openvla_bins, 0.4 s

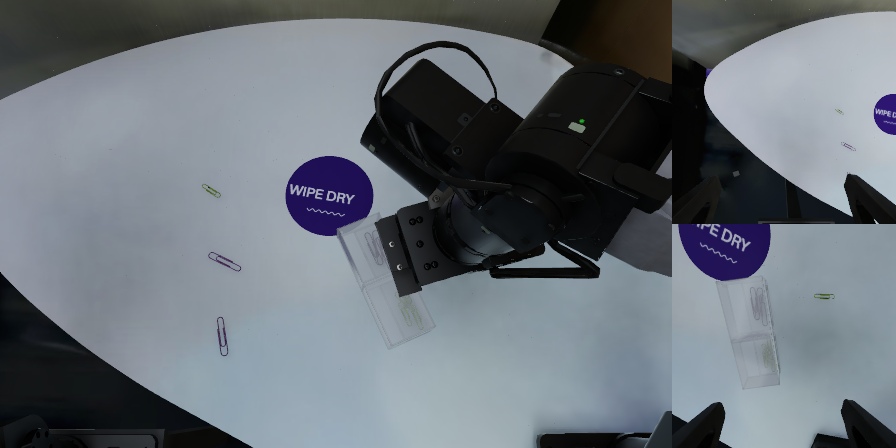R 105 24 468, -2 21 98, 96 -27 8, 85. L -343 -96 338, 0 -12 99, 100 -2 -1, 92. Camera 599, 0 -37 -93

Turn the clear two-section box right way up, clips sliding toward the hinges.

110 141 148 114 127 115 237 128 128 128 128 128 128 255
